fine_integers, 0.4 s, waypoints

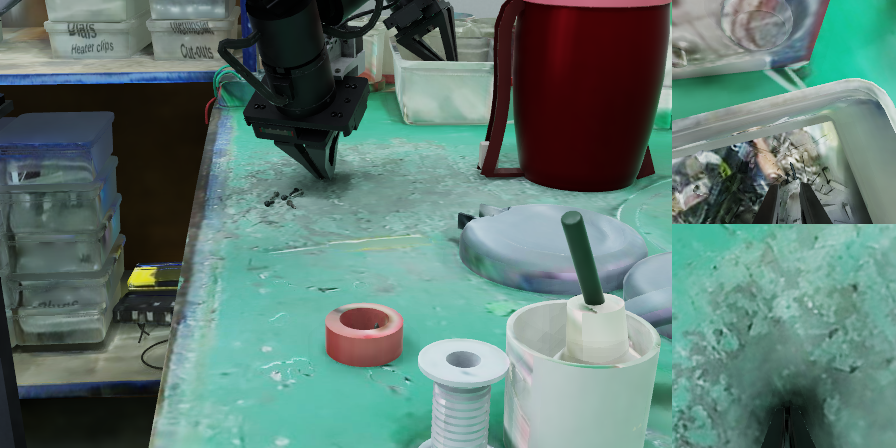R 437 97 14, 19 46 -87, 91 -41 -2, 5. L 601 367 62, 51 -20 -84, -35 -94 1, 16. Camera 420 -713 256, 3 94 -35, 100 -4 -1
43711,9697,1426,-23364,-15123,-6051,464,60076,36658,6211,28630,-5160,8489,1620

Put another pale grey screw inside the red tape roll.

44151,8892,9064,-23373,-15165,-6530,230,59115,34637,14322,27340,-8930,8907,1641
